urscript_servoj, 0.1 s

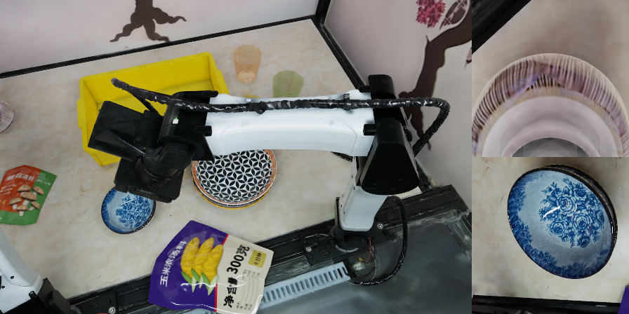R joints 68 100 90 -51 -2 90, 161 91 184, 16 45 -88, -33 -81 -48, 45. L joints 13 139 134 -64 -7 -32, 534 455 110, 33 22 -92, 71 -69 9, 45. Camera -112 -12 711, 48 -15 -87, -29 -96 0
servoj([1.1827, 1.7397, 1.5662, -0.8979, -0.0295, 1.5655]) # right
rq_move(130) # right
servoj([0.2343, 2.4190, 2.3405, -1.1166, -0.1210, -0.5602]) # left
rq_move(132) # left

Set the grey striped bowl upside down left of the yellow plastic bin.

servoj([1.1699, 1.7378, 1.5613, -0.9124, -0.0163, 1.5731]) # right
servoj([0.2439, 2.4446, 2.3333, -1.1989, -0.1543, -0.5552]) # left
rq_move(255) # left
